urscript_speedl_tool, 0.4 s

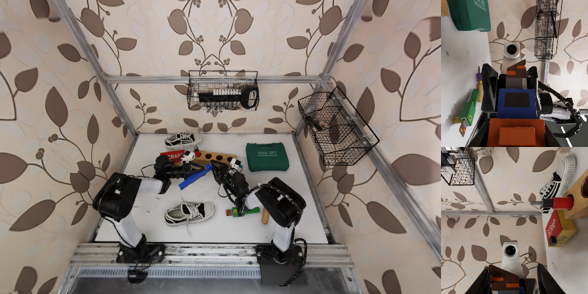R -45 728 484, -64 -5 77, -4 100 3, 48. L -95 721 445, 100 2 6, 2 -100 -5, 45. Camera 912, -1 77 63, 100 1 0

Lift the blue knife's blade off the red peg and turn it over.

speedl(in_tool([-0.001, 0.001, -0.001, -0.01, -0.01, 0.00]), a=5) # right
rq_move(133) # right
speedl(in_tool([-0.004, 0.001, 0.004, -0.02, -0.01, 0.01]), a=5) # left
rq_move(255) # left
